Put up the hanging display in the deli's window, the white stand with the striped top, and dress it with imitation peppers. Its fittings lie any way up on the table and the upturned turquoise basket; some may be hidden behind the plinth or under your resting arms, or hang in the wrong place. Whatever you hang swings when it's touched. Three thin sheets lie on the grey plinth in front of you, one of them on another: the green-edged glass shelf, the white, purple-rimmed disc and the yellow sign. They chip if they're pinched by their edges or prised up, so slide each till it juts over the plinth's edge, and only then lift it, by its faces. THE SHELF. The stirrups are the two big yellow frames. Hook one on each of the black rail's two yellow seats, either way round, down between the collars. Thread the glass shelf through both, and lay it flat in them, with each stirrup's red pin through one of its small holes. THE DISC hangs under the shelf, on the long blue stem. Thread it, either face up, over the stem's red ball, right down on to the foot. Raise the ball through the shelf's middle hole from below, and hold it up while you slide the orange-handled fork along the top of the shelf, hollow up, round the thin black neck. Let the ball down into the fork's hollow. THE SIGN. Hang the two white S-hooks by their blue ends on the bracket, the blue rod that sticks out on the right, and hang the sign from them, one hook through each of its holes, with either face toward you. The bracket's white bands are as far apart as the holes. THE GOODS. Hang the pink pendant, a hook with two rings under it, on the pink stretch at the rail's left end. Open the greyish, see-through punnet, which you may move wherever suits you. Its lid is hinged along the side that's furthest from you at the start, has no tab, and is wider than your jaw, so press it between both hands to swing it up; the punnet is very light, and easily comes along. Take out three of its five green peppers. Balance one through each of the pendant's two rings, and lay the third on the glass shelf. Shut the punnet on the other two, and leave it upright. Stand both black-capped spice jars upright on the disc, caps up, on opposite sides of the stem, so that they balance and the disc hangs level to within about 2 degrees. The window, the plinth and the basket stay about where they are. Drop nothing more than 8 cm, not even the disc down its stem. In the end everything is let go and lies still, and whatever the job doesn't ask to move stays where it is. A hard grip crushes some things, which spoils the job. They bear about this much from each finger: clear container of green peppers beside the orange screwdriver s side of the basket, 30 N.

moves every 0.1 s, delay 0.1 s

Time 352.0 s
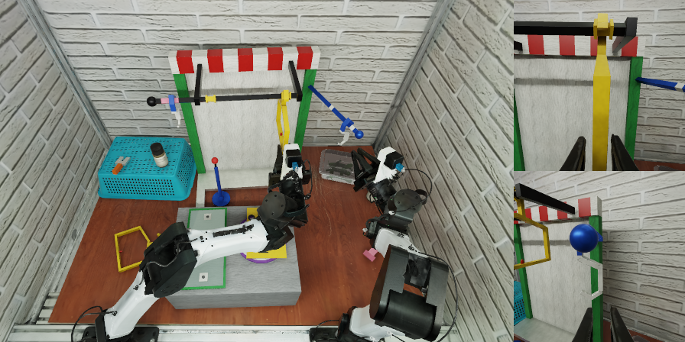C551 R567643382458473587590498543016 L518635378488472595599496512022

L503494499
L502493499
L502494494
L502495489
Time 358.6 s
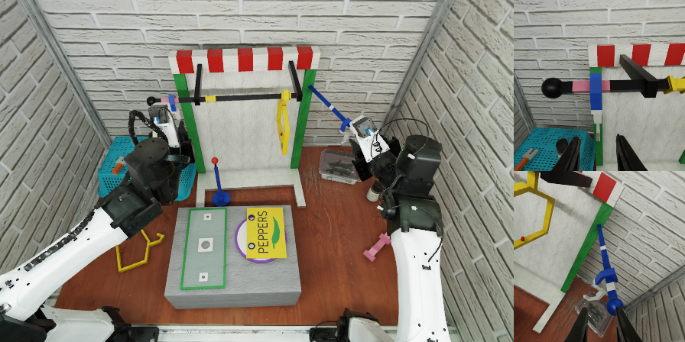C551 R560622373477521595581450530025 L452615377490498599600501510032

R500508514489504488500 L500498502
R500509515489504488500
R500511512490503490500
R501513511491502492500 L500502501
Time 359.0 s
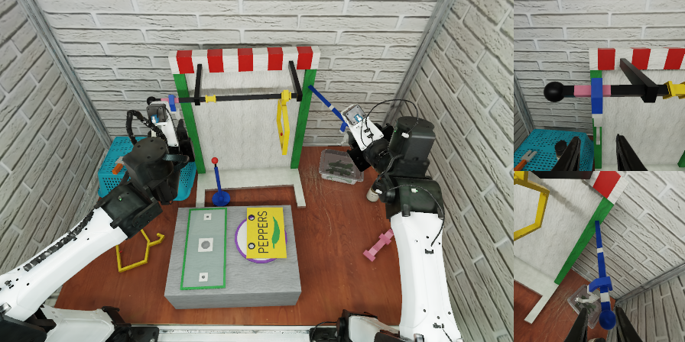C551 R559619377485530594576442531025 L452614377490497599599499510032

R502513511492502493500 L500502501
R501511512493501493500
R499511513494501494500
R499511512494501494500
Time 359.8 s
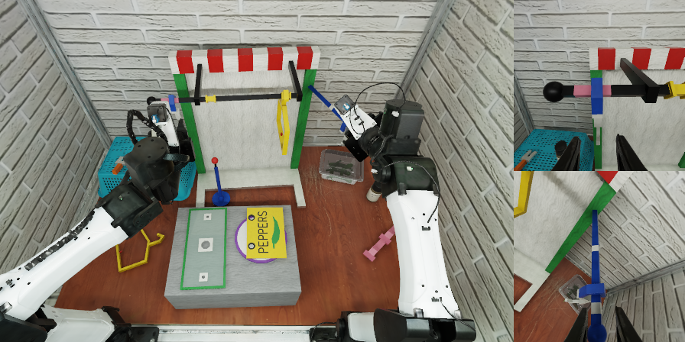C551 R560620382492538592570436532025 L452614377490497599599499510032

R498510504497499499500
R497509504497499499500
R497508504
R497508504
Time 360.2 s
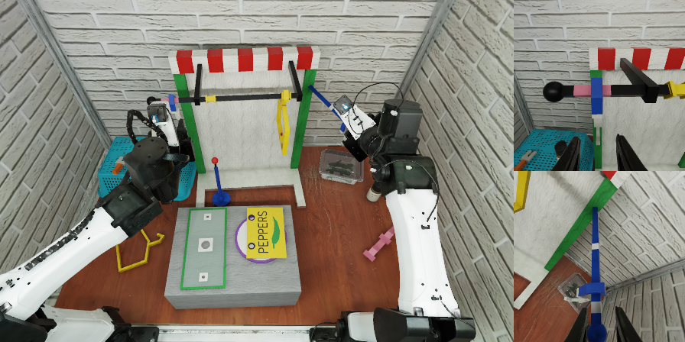C551 R560621382493539592569436533025 L452614377490497599599499510032

R499505503
R499502501
hold
hold
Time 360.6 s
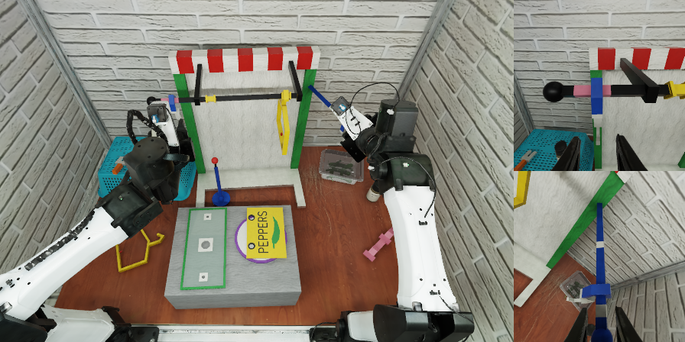C551 R560623383492541591569436535025 L452614377490497599599499510032

hold
R501501502
R503504504
R504507506501499501500
R504510508
R504513509
R505513509
R504508508501499500487
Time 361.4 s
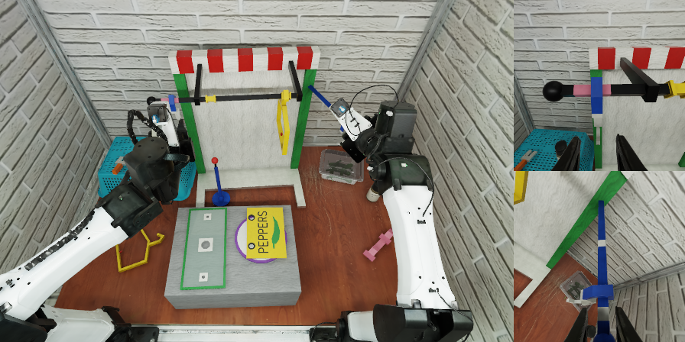C551 R560625384492541591569437535025 L452614377490497599599499510032

R503506506501499500487
R501504505501499500492
R501504504
R501505503
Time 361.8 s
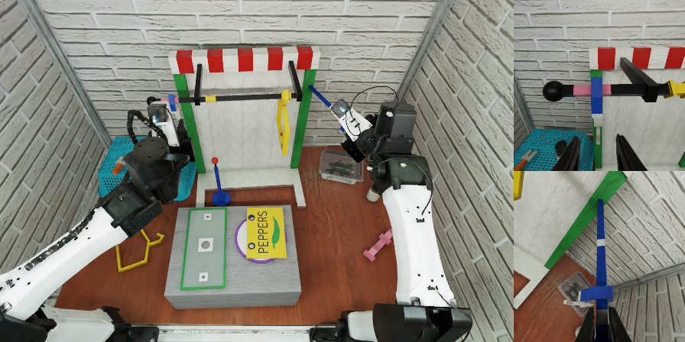C551 R561625385492541591568436535013 L452614377490497599599499510032

R501506503
R500505506
R498503509
R496503511
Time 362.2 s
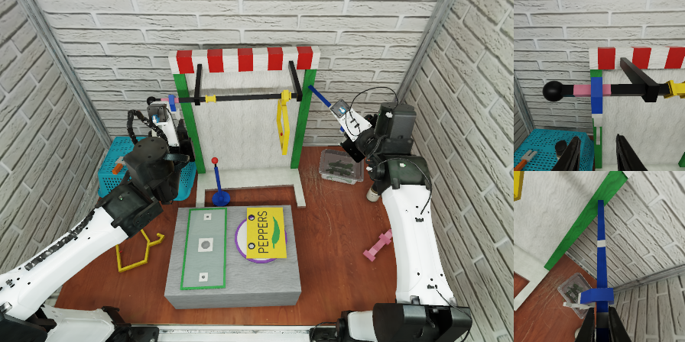C551 R561626386491540591568436535013 L452614377490497599599499510032

R495503513
R496502515
R495502515
R495501514
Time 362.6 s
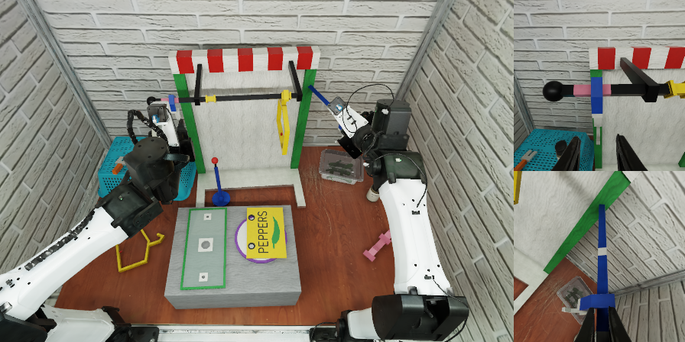C551 R559627391489540591568436536013 L452614377490497599599499510032

R495500513
R495499513
R494499514
R493498513
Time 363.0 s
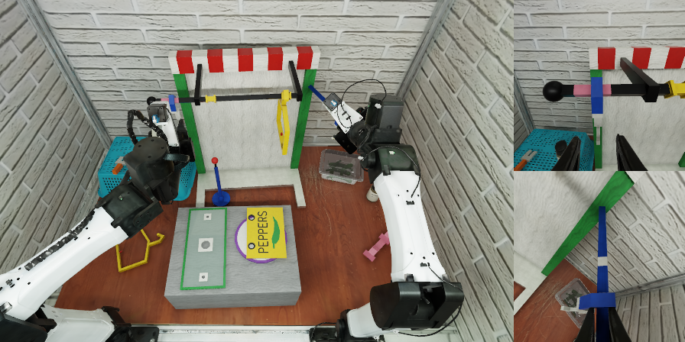C551 R558627394490541591567435536013 L452614377490497599599499510032

R493497513
R492496512
R493497513
R493497513
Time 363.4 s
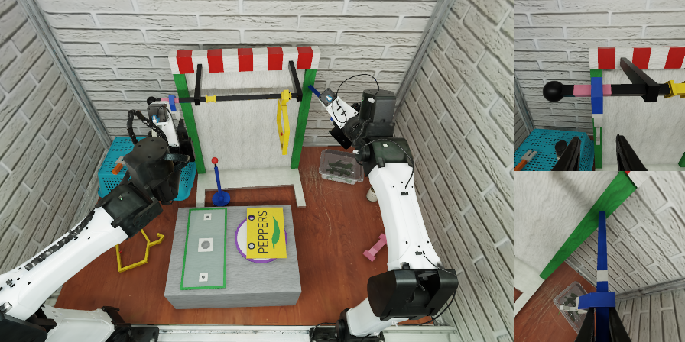C551 R556627399491541591567435536013 L452614377490497599599499510032

R493496512500502502500
R493495510
R494495508
R495495506
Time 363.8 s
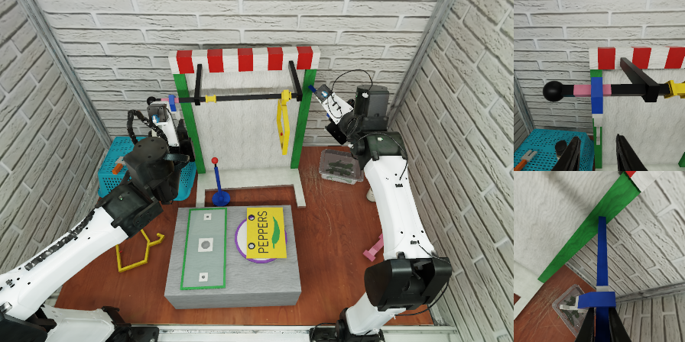C551 R555628402491541591567435536013 L452614377490497599599499510032

R495495506
R496495504
R497495502
R498495500
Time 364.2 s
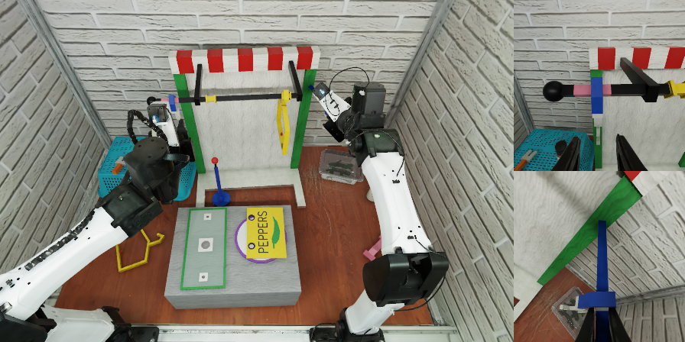C551 R554628404491541591567435536013 L452614377490497599599499510032

R498495500
R499495496500501502507
R502497493500501501507
R501494488500501501509
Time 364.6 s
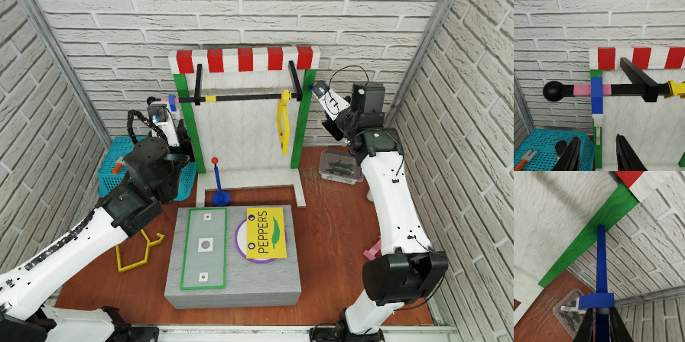C551 R553627404491541591568436536017 L452614377490497599599499510032

R500490483500501500505
R497484478
R495477474
R496477478
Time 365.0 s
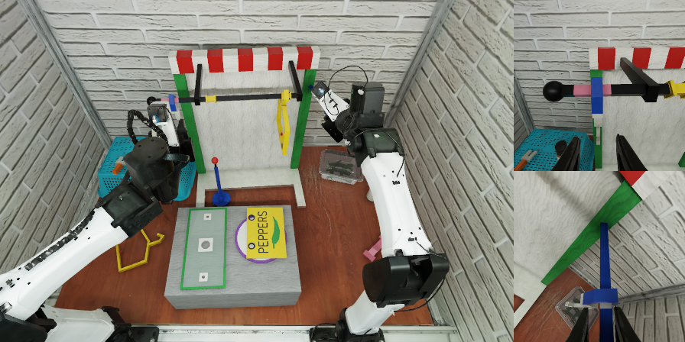C551 R552627402491542590569437536023 L452614377490497599599499510032

R500481483
R502489488
R502494490
R502494491
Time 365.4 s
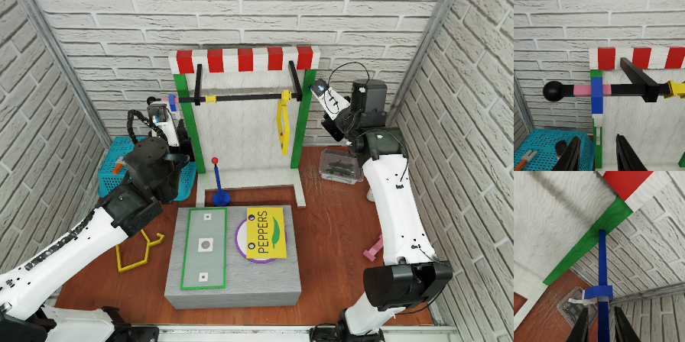C551 R551623399491541591569437536023 L452614377490497599599499510032

R502493492
R501493493
R501494494
R501497497
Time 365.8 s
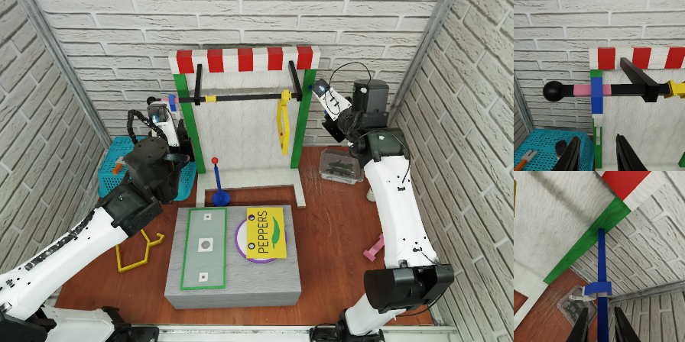C551 R552621398491540591569436535023 L452614377490497599599499510032

hold
R500504502
R500504502
R500504502
R500504502
R500504502
R500504502
R500504502
R500504502
R500504502 L500500507
R500504502 L499500513
R500503501 L499500512
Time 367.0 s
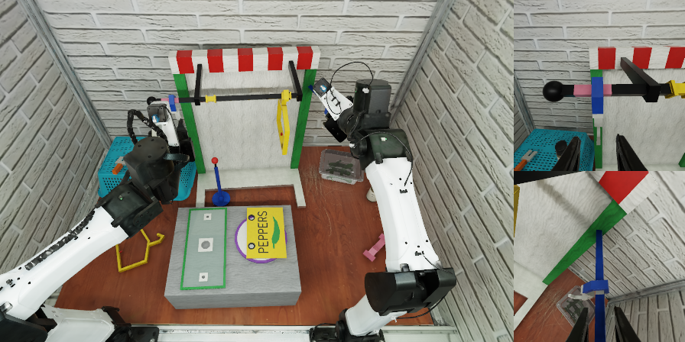C551 R552620397491540591569436535023 L451615379489498599599500511032

R500502502 L501496512
R500502501 L501492511
L500490511
L500492508
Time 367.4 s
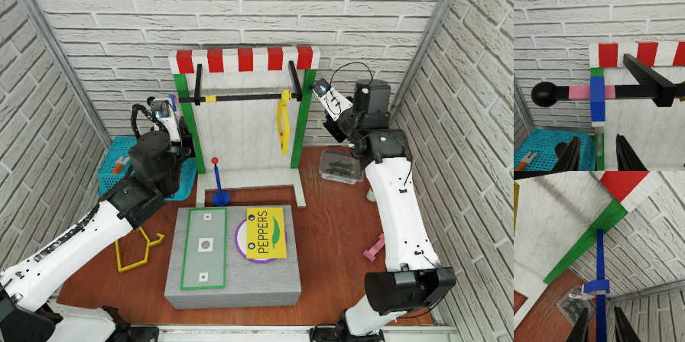C551 R552621397491540591569436535023 L451616382489499599599501511032

L501493507
L502493507
L501492509
L501492509
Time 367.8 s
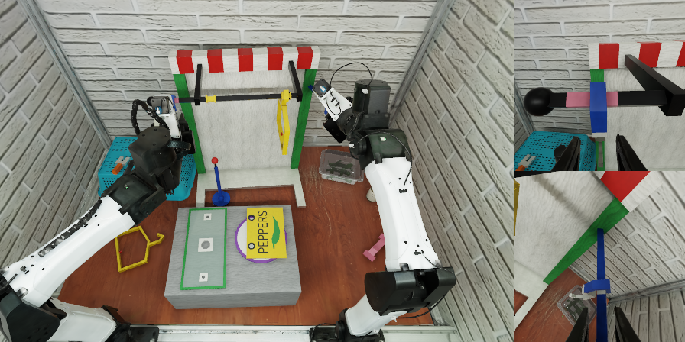C551 R552621397491541591569436535023 L451616385489499599599501511032

L500491508
L501491504
L501491501
L501491500
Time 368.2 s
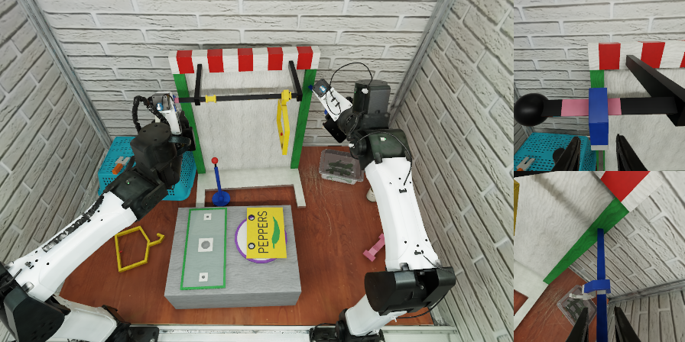C551 R552621397491541591569436535023 L450616387489499599599501511032

L501492500
L501492500
L501493500
L501495500
L501497500
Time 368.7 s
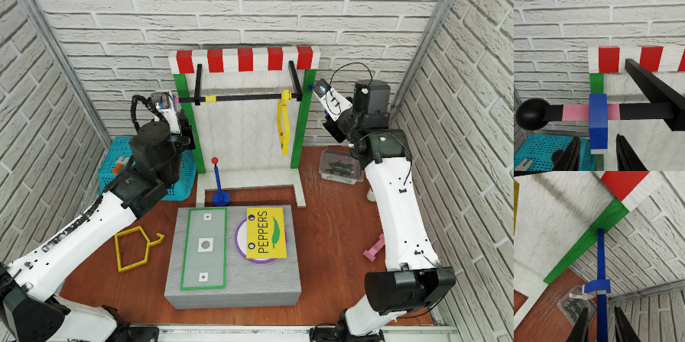C551 R552621397491541591569436535023 L450615387490498599599500510032

hold
hold
hold
L500500500499500500468
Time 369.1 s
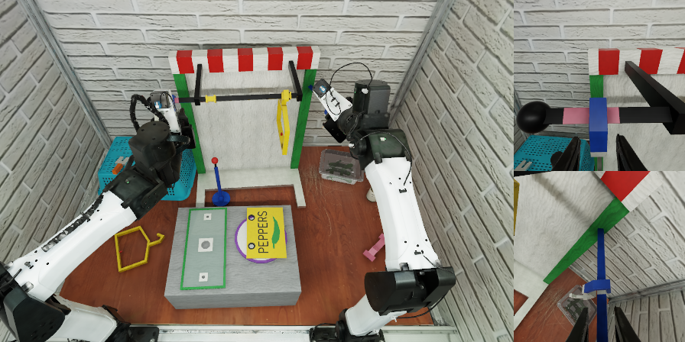C551 R552621397491541591569436535023 L451614387490498599599500510032

L500500500499500500468
L500500500499500500487
L500503500499501500489
L500503500499501500489
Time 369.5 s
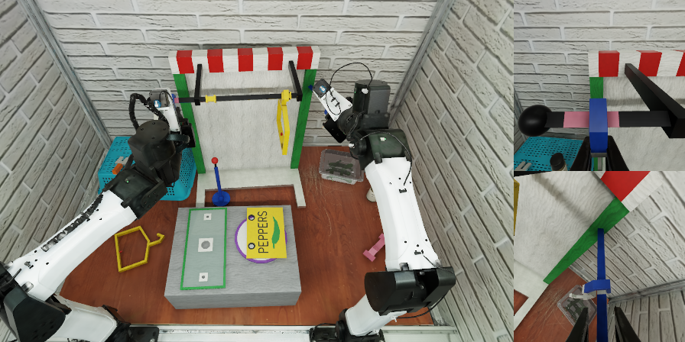C551 R552621397491541591569436535023 L451614387490497599599499510012

L500503500499500500489
L499503500
L499502500
hold
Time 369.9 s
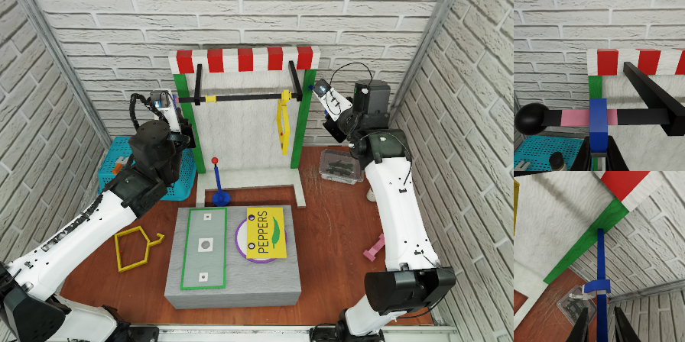C551 R552621397491541591569436535023 L451614387490498600600499510012

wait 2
R492502494501495507500 L499497499
R484504487503490513500 L499494499
R476503479504486518500 L500491496
R473490472509484521500 L500488494
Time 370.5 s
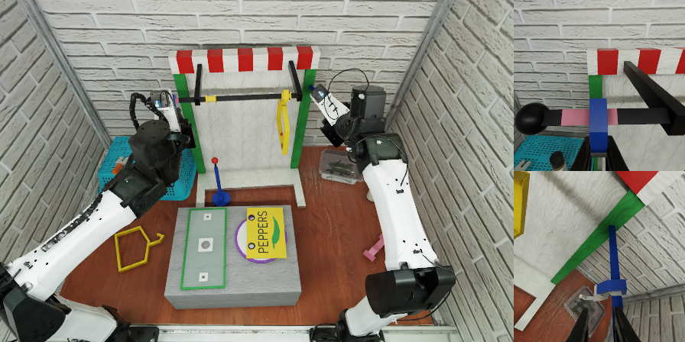C551 R549628397486543589571442540023 L451614387490498600600499510012

R471478470513483523500 L501490489
R471476470513483524500 L500493486
R471479472512482524500 L501494482
R471483473512482524500 L500493478
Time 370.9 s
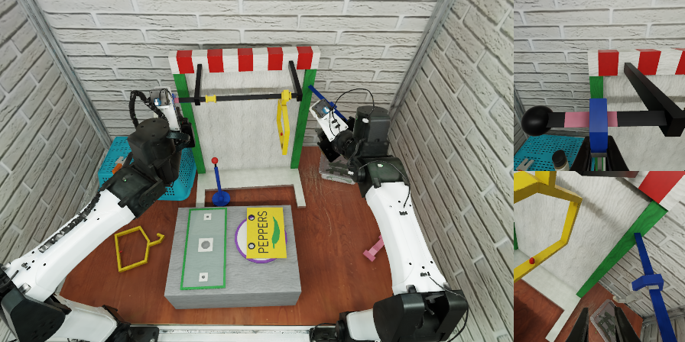C551 R541630389466533588576455547023 L451613386490499599599500510012

R471486471511481523500 L504495473501502500490
R471485470511481523500 L508500471500504500490
R474481470512482521500 L520507474500509501490
R477481471512484520500 L529511478500512501490
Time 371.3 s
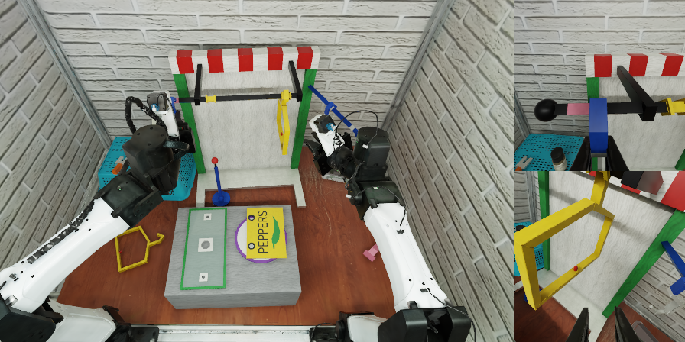C551 R532633381445517581576471558023 L454611379494498600600499506012

R480480473511486517500 L534513481501514500490
R479482473511486516500 L539510483503517499490
R477483471510486516500 L541506484504519498490
R478486472509487515500 L538501485505518497490
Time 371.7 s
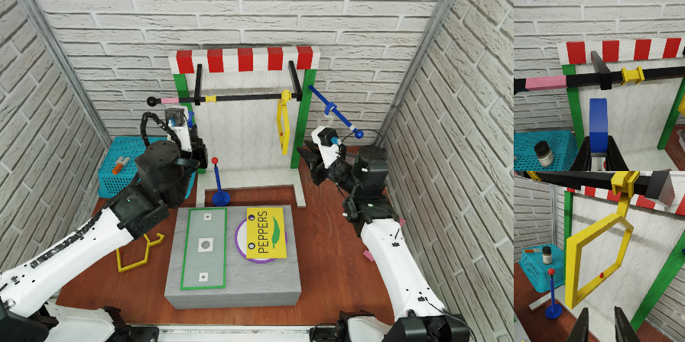C551 R528634376436505576574479564023 L464617375506500600600501494012

R475485471509487515500 L540499484506519497490
R474485471510488515500 L543502485506520497490
R476486473509489514500 L541503486505519498490
R472485475509489515500 L544506486505520498490
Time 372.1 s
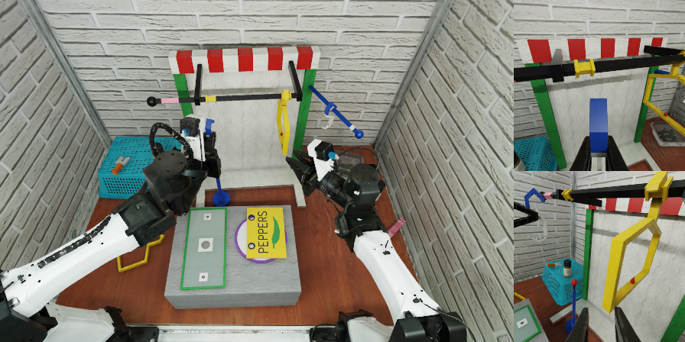C551 R520636369427492568568487572023 L475619371523497597597499477012

R471483478509490515500 L545508487504519499490
R470485480509491514500 L544510487504519499490
R482489489506495510500 L533507490504514500490
R494489495504499507500 L527505490504513499490
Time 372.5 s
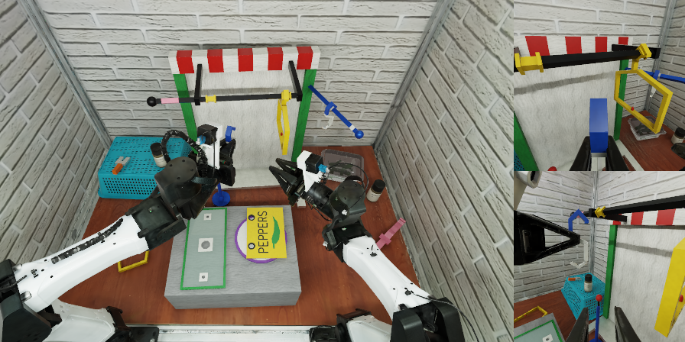C551 R508635361420478556559491580023 L488622368540496591591498459012

R502487498504502504500 L524503491504511499490
R503491499502502503500 L524503490504511499490
R502495499 L523505491503510500490
R501497500 L519505491503509500490
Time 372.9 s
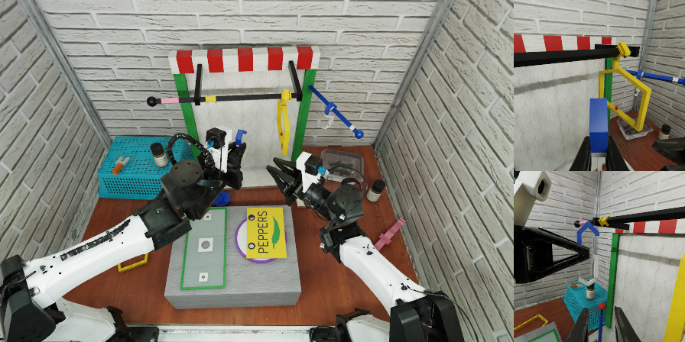C551 R508632361421474556560491580023 L493623367547494588588498453012

R501498499 L517505492503508500490
R500498499 L516504492503507500490
R500498499 L516504493503507500490
R500499498 L516505493502507500490
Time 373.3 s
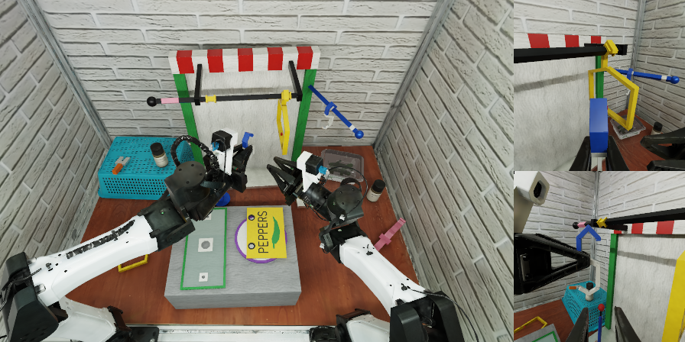C551 R509632361422473557561491579023 L497624366552493585585498448012

L513504493502505500490
L510503494502504500490
L507501494502503500490
R500502501 L506501495502503500490
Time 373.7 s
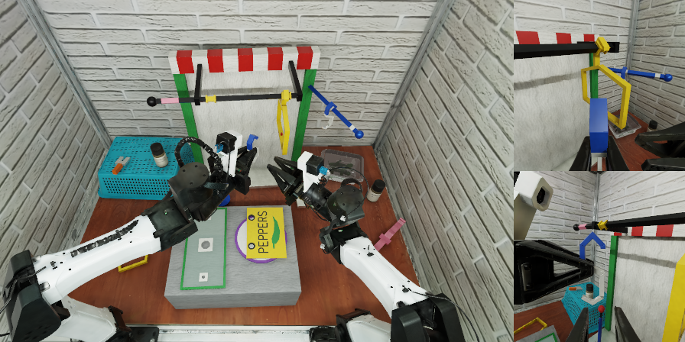C551 R509631361422472557561491579023 L499625365554493584584498445012

R500502501 L505501496502503500490
L505501496502502500490
L505502496
L503502497
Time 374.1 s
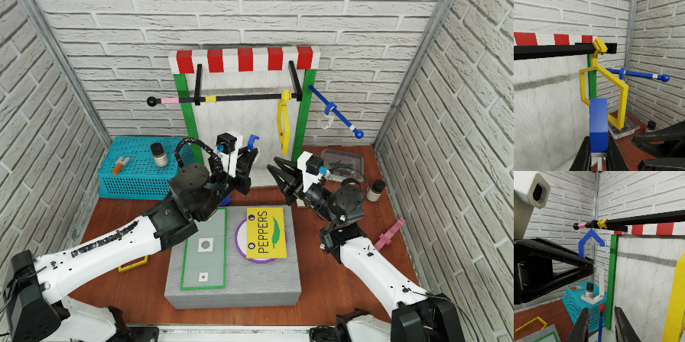C551 R509632361422473557561491579023 L500625365556492583583498444012

L502501499
hold
hold
hold
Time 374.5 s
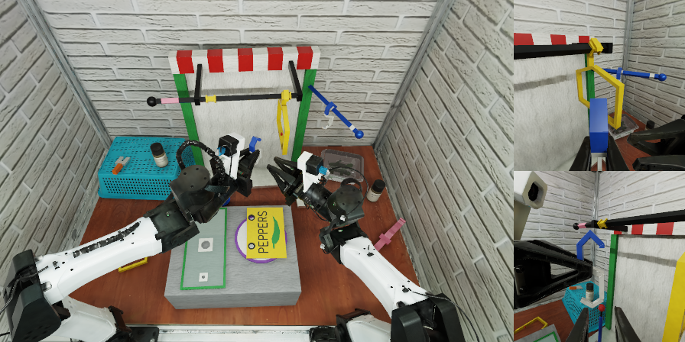C551 R509632361422473557561491579023 L501625364556491582582499443012

R495499504
R489498507
R486496510
R486492512500500501500
R490488511
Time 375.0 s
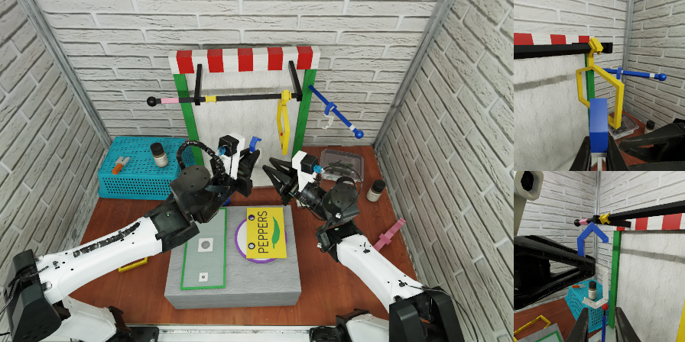C551 R505633362421475556559493580023 L501625364556491582582499443012

R494489508
R495490507
R494491507
R492490508
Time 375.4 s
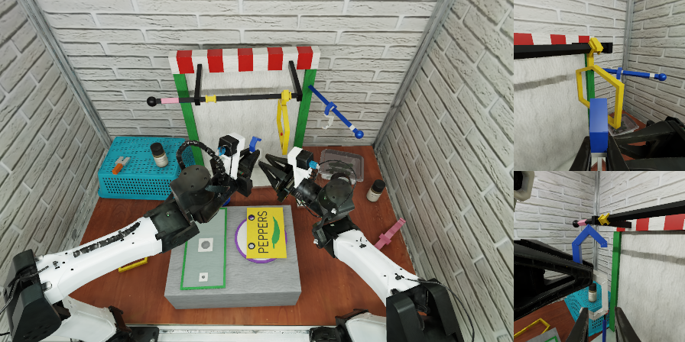C551 R503632364421474556559494580023 L501625364556491582582499443012

R491490508
R494490507
R496491506
R498492505
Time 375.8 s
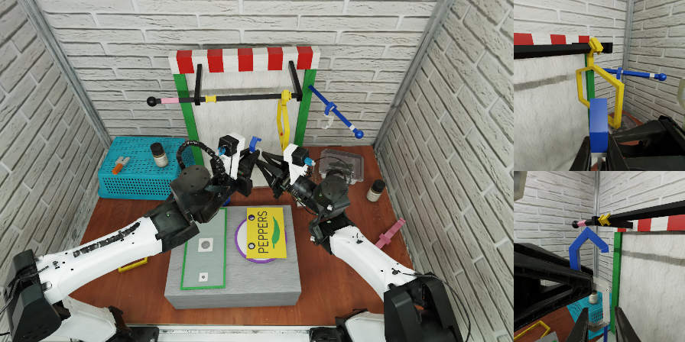C551 R501632365421474556559495581023 L501625364556491582582499443012

R498492504
R499493503
R499492502
R499493502
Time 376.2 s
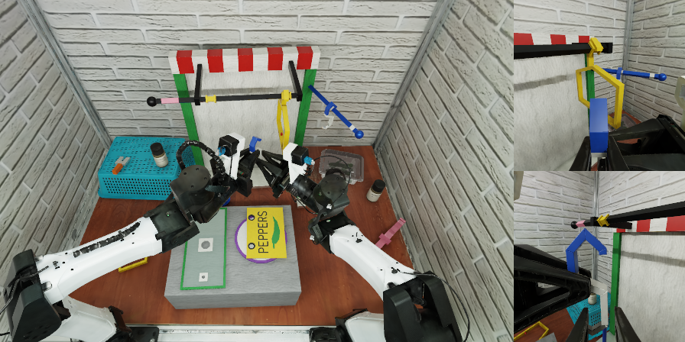C551 R501631366422474557560494580023 L501625364556491582582499443012

R499496501
hold
hold
R500500500499500500476
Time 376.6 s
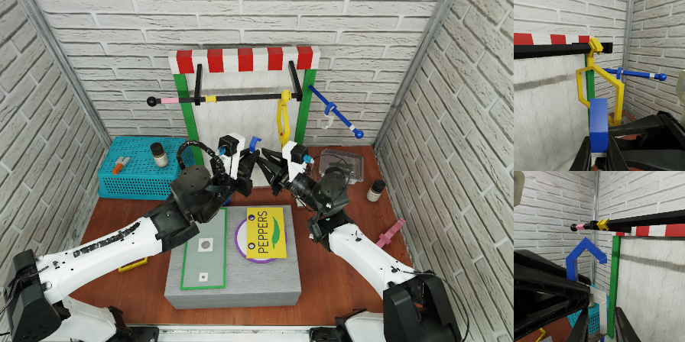C551 R501630367422473557560493580023 L501625364556491582582499443012

R500500500499500500476
R500500500499500500491
R500500500499499501495
R500500500499499501495
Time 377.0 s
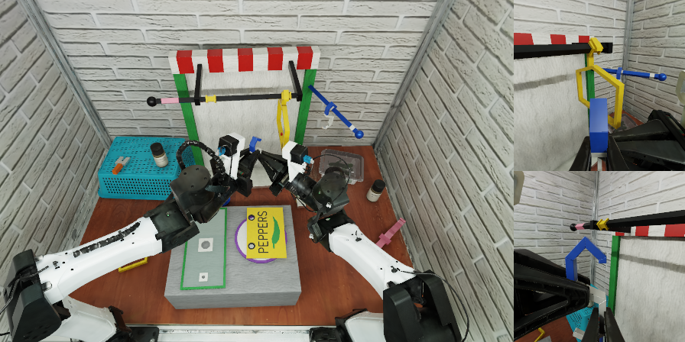C551 R501630367422473557560492579005 L501625364556492582583499444012

R500500500499499501495
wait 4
L500499500501500500514
L500499500501501500511
L500499500501501500509
hold
R500498499
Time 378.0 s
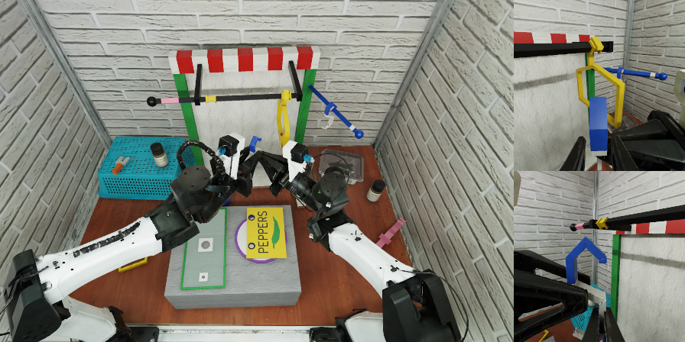C551 R501630367422474557560495580005 L501625364556492582583499444023

R500498499
L494500490
L487501481
L478503472
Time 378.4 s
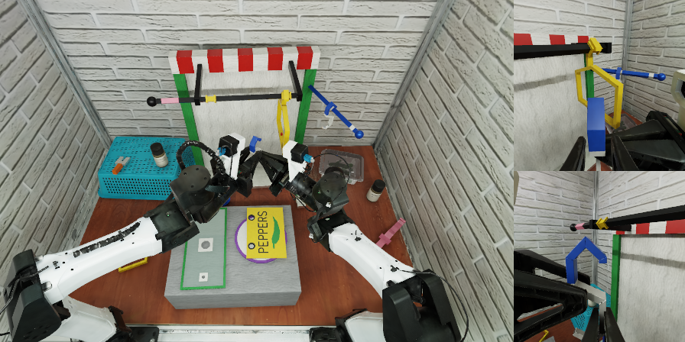C551 R501630367422473557560495580005 L501625364557492582582499443023

L474500467
L475497471
L479501478
L483507484498497501500
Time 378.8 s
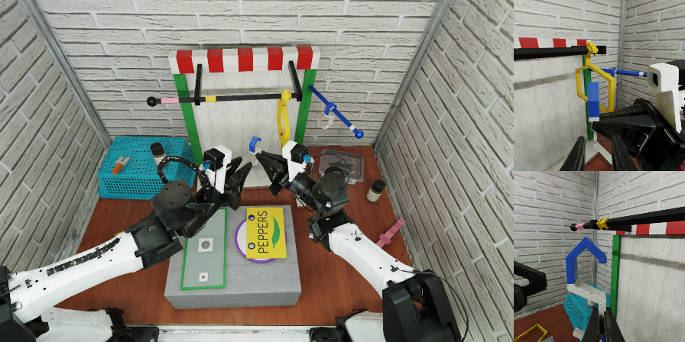C551 R501630367422473556560494580005 L495624354558489580581499441023

L486512486497497502500
L487512488497498503500
L487510490498498502500
L488509491498498502500
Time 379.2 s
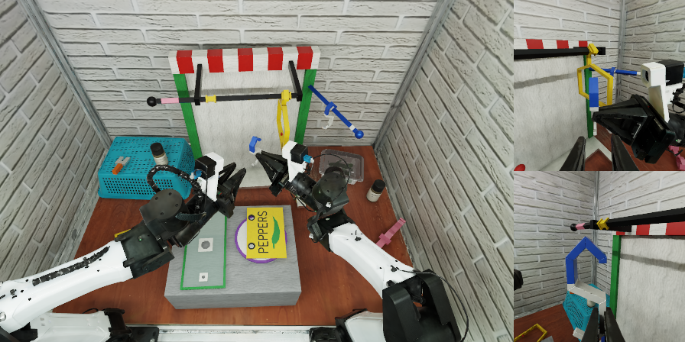C551 R501630367422473556560494580005 L491624350558489581581498442023

L489510491498498502500
L490510491498498502500
L489510491498498503500
L491510493498498503500
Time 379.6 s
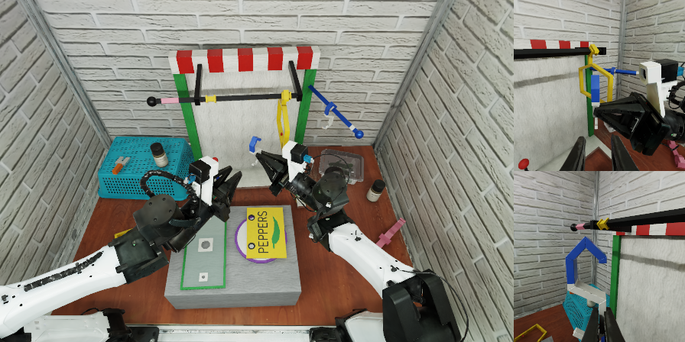C551 R501630367422473556560494580005 L489624347558488581581498442023

L493509496498498503500
L495510498498498503500
L496511499497498503500
L496511498498499503500
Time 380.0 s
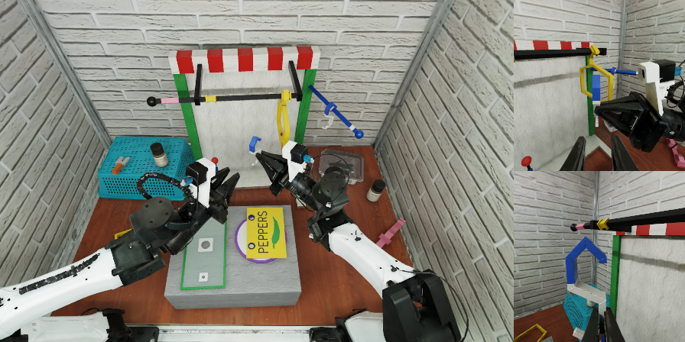C551 R501630367422473556560494580005 L489624347557488581582498442023

L496511498498499503500
L496508498
L497504499
L498501500
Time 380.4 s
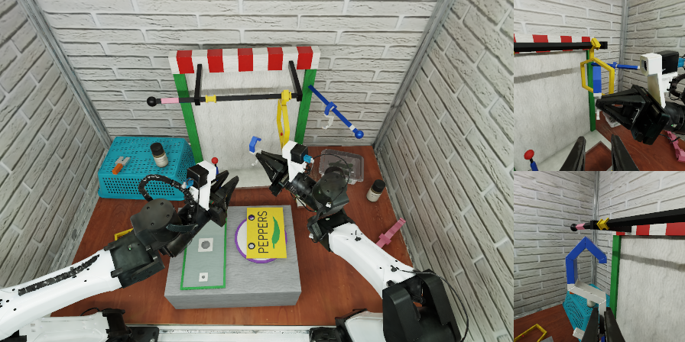C551 R501630367422473556560494580005 L488626346557491582582499443023

hold
hold
hold
hold
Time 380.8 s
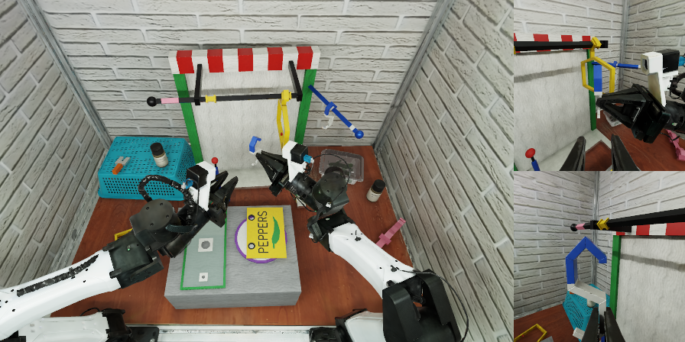C551 R501630367422473556560494580005 L488626346557491582582499443023

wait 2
R514501498500503500495 L488510502497497500508
R527503497500506500495 L477520504494494500508
R538505496500509500495 L469527505492493500500
R541512498498510500495 L465529508491491500500
R539517502496509500495 L465531509490490500500
